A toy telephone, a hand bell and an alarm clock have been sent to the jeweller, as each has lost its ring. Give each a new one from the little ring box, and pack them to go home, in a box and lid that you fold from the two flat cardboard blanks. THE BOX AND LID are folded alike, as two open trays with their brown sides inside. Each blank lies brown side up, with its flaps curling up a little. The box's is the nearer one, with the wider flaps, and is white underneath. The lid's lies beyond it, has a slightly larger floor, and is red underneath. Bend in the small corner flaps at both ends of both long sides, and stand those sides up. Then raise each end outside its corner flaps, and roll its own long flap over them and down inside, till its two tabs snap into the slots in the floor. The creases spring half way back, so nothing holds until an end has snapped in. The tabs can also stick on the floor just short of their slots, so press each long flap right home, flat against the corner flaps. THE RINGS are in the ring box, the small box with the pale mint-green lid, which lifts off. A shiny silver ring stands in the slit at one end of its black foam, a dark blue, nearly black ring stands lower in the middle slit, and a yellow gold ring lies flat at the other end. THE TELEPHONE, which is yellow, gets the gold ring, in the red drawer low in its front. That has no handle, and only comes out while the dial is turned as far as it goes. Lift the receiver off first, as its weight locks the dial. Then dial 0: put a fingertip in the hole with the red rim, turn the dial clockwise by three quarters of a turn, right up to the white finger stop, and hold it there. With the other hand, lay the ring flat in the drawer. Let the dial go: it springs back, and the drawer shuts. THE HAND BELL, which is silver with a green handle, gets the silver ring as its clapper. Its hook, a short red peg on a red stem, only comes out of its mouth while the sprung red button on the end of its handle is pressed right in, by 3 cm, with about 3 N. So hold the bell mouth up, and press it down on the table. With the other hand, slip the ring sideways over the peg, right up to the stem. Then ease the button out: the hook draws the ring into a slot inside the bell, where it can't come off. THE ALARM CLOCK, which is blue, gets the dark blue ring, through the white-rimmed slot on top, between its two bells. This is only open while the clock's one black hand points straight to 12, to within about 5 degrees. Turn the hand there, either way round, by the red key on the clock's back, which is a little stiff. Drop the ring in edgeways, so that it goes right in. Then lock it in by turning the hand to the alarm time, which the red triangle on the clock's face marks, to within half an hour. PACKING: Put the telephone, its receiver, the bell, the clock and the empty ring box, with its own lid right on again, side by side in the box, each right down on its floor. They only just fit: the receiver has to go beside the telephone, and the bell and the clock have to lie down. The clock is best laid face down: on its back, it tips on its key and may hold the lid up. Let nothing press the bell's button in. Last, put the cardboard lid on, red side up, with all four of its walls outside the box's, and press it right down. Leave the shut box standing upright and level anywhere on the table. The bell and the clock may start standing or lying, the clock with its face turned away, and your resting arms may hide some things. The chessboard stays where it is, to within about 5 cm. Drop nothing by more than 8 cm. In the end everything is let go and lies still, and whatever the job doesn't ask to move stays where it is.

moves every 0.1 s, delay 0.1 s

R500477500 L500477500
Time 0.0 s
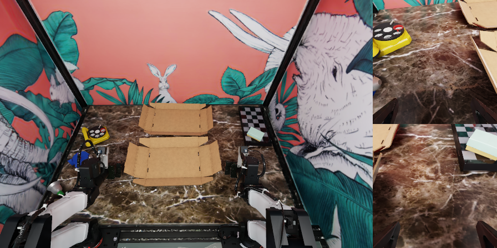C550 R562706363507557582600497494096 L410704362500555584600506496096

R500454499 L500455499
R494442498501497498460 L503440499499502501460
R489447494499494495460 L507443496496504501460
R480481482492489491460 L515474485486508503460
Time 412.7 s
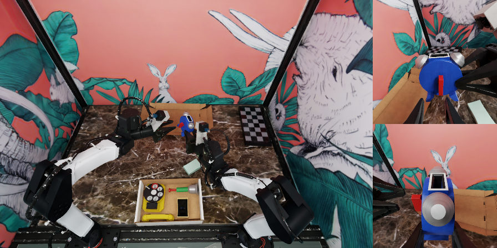C550 R502663378457505590588523541032 L486656380587523544539523411029

L497498488498503499500
L501500490498503499500
L503501492498502499500
L503500492498502499500
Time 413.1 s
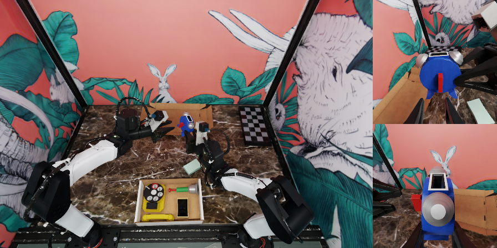C550 R502663378457505590588524541032 L485656379587523544539523411029

L501500493
L501500494
L501500494
L501500493
L501500493
L501500494
L501500494
L501500493
L501500493
L501500494
L501500494
L501500494
L501500494
L501500493
L501500494
L501500494
L501500494
L488499485497502500491
L476497477496502501491
L475495477496502501495
L485500473493501504500
L498514466487502509500
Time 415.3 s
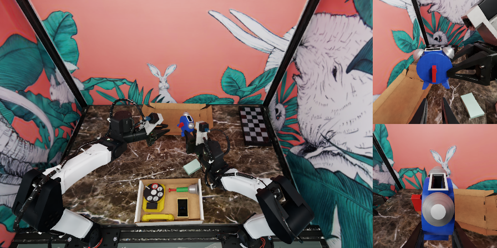C550 R502663378457505590588524541032 L480655374587524543538521410021

L502523469486502510500
R497505503500495495490 L504529466484502512500
R494510505500491490490 L503530466484500514500
R492511505500489489490 L502527469486500513500
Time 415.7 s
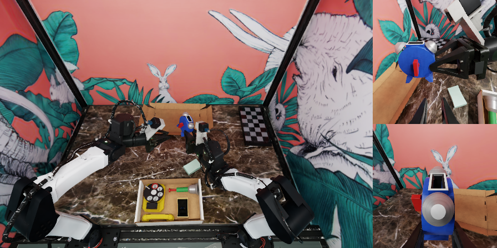C550 R501664378455506589588523542032 L482659365586536536534513407021

R490514506500487486490 L502526466486500515500
R485518507500484483490 L502527466486500517500
R486519506499486484490 L501522470488500515500
R485523506499484484490 L502518469489500517500
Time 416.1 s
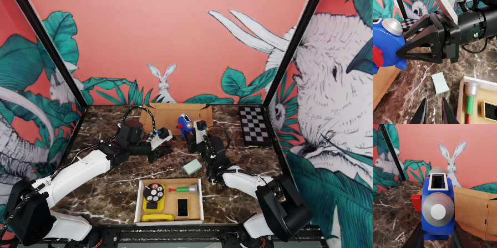C550 R500666379447510584585513552032 L485668354581552527530504405021

R484524506499482483490 L501519469489500518500
R486522506499484486490 L501515474491500516500
R486523506500482486490 L500521472490501518500
R485525504500480485490 L500527471490501521500
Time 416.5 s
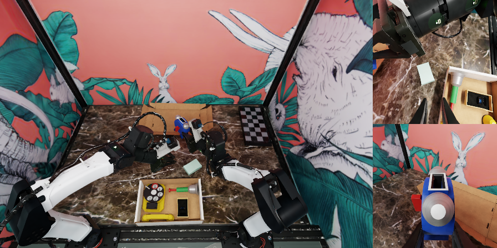C550 R498670381438518576578502563032 L488672345573565520525501403021

R486522504500482487490 L500524474491501518500
R486524504500480488490 L500525471492501520500
R484526503500478488490 L499525471493502522500
R487523503500481490490 L499520476495502518500
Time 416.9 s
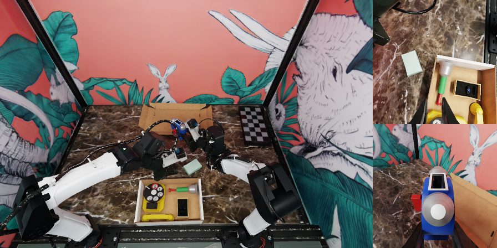C550 R495674384429525566567493574032 L491678336562578511521498402021

R486526502500479491490 L498522474495502520500
R486528501500476492490 L496524472495502522500
R487524501500480494490 L498519478496502519500
R487528501500478494490 L498521474498504520500
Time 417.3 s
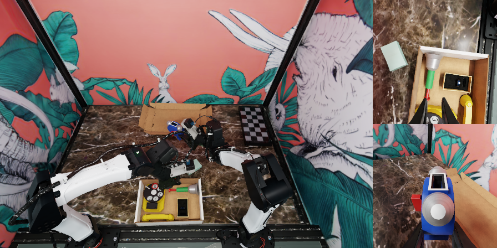C550 R492679386421529554552487584032 L494684326548588505515497401021

R485530499500474495490 L495523472499505523500
R483531501501471497490 L497524469500506525500
R486533500500472498490 L497524469501507524500
R489531494499476499490 L492520478501504521500
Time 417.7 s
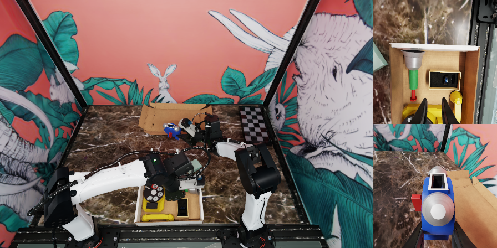C550 R489684390413531538534481592032 L497691317531595500505499400021

R491523490498482500490 L489519488501501516500
R494516488497487500490 L489518496501499511500
R496513489496491501490 L490518498501499508500
R498512492495494501490 L491518498500499507500
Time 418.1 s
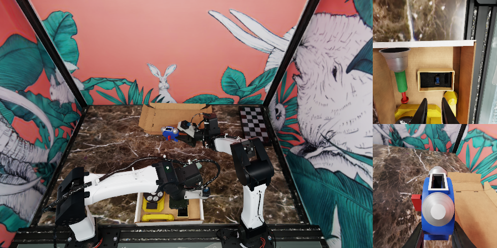C550 R487688390409531527521479595032 L498695312521598501501500400021

R498513493495495500490 L491518497500499507500
R499514494494496500490 L493518497499499506500
R499514494494496500490 L493517497500499506500
R499514494494496500490 L493517498500499506500
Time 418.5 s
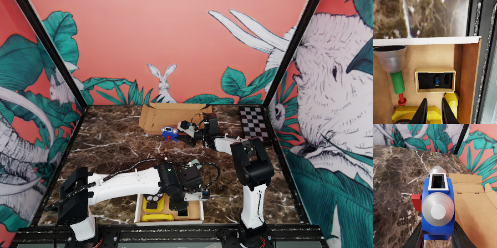C550 R487688389408530526520478595032 L497699312518598501501500400021

R499514494494496500490 L493516497500499506500
R499514494494496500490 L493513498499499505500
R499514494494496500490 L492510498499499505500
R499514494494496500490 L492508499499499505500
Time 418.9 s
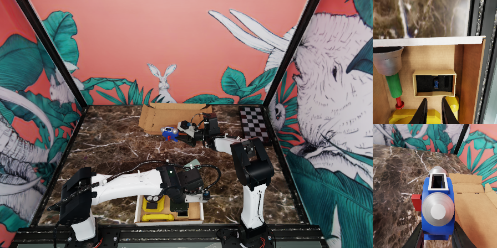C550 R487688389408530526520478596032 L497701311518598501501501400021

R499513495495496500490 L492508499500499505500
R499510496496497500490 L492508499500499505500
R499504497 L492508499500499505500
L491508499499499505500
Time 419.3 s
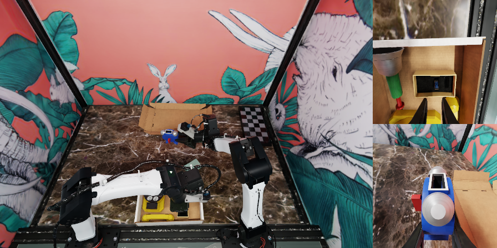C550 R487691388408531522517482597032 L498701311518598501501501400021

L491508498499499505500
L492507498499499505500
L492506498499499504500
L493506498499499504500
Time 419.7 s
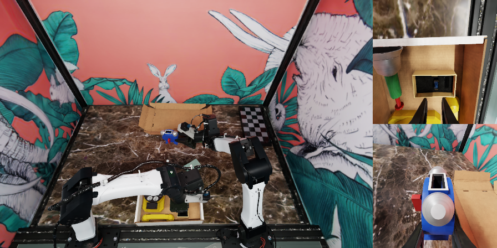C550 R486691388407531521517483597032 L497702311517599501501500400021

L493505498499499504500
L493505499499499504500
L493505499500499504500
L493505499500499504500
L493505499499499504500
L493505498499499504500
L493505498499499504500
L493505499499499504500
L493505499499499504500
L493505499499499504500
L492505499499499504500
L491506498500499504500
L493504499500499503500
L495503499500499503500
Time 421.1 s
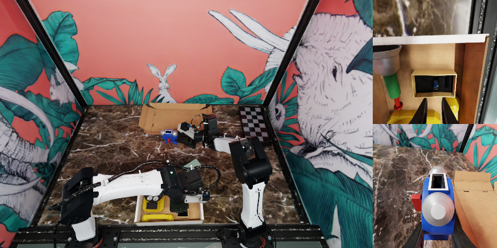C550 R486691388407531521516483597032 L497702311516599500501500400021

L497501500
L497501500
L498500499
L498500499
L498500499
L498500499
L498500500
L498500500
hold
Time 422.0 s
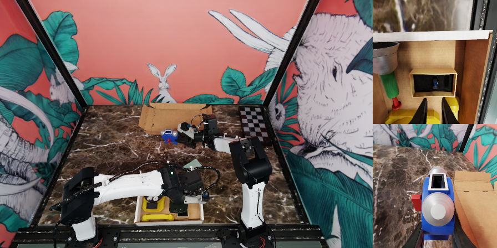C550 R486691388407531521516483597032 L496703311515599500501500400021

hold
hold
L500498500
hold
hold
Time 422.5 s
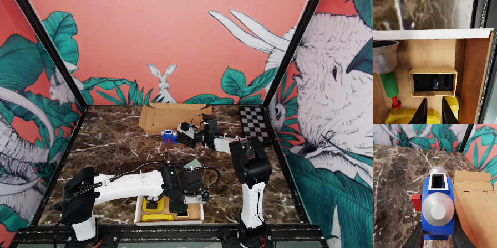C550 R486691388407531521516483597032 L496703311514599500502500400021

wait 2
L500504500
L501508500
L501512500
L500511500
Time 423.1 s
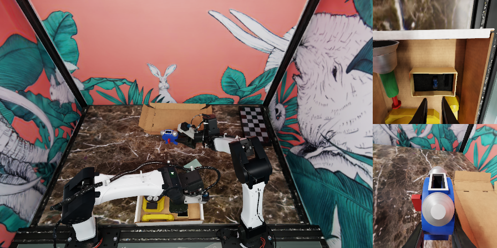C550 R486691388407531521516483597032 L496704311514599500502500400021

L499512500
L499512500
L500514500
L500515500
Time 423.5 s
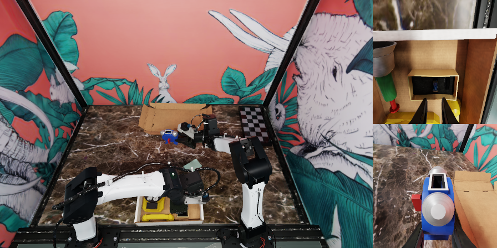C550 R486691388407531521516483597032 L496706311513599500502500400021

L499512500
L499509500
L499506500
L499505500
